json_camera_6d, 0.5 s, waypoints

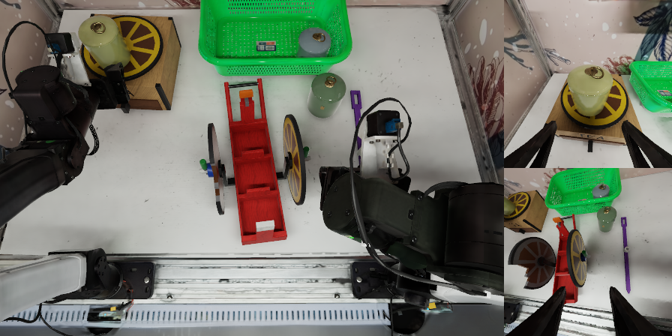R 144 10 489, -17 -35 92, 98 1 18, 56. L -317 -201 634, -4 -76 65, 100 -4 1, 87. Camera 700, 0 -34 -94
{"right": {"position": [0.144, 0.010, 0.489], "rotation": [0.078, -0.935, -0.346, 0.983, 0.014, 0.185], "gripper": 0.056}, "left": {"position": [-0.317, -0.201, 0.634], "rotation": [-0.019, -0.645, -0.764, 0.999, -0.039, 0.009], "gripper": 0.087}}

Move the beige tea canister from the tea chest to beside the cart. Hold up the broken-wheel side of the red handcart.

{"right": {"position": [0.027, 0.142, 0.500], "rotation": [-0.094, -0.897, -0.432, 0.992, -0.118, 0.031], "gripper": 0.055}, "left": {"position": [-0.316, -0.203, 0.632], "rotation": [-0.020, -0.642, -0.767, 0.999, -0.038, 0.006], "gripper": 0.087}}
